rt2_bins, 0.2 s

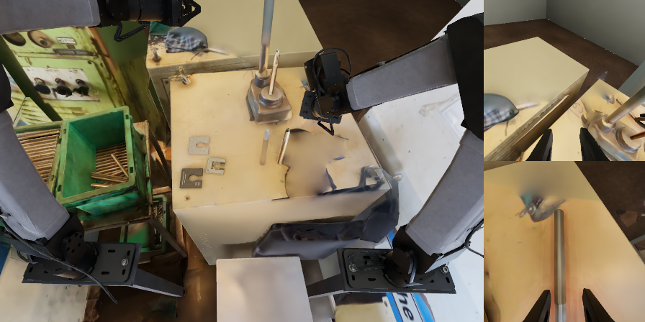R 416 -216 25, 64 -19 -74, -26 -97 3, 34. L 528 125 236, 66 -66 -36, -64 -75 19, 30. Camera -77 -5 535, 53 1 -85, 2 -100 1

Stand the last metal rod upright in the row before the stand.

0 128 128 125 129 126 129 159 128 128 128 128 128 128 171
